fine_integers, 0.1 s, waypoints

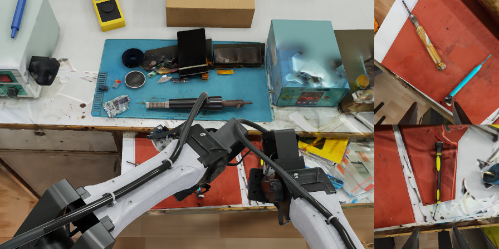R 236 -185 73, 30 -3 -95, -10 -99 0, 35. L 246 0 89, 19 18 -96, 64 -77 -2, 38. Camera 6 -2 837, 45 -1 -89, 0 -100 1
23630,-18478,7314,30856,-1558,4804,3467,24608,46,8921,-28390,-10151,-3711,3812

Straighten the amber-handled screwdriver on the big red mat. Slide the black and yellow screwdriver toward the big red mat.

23613,-18523,7311,30848,-1668,4721,3570,25257,496,9335,-28032,-10525,-4362,3838
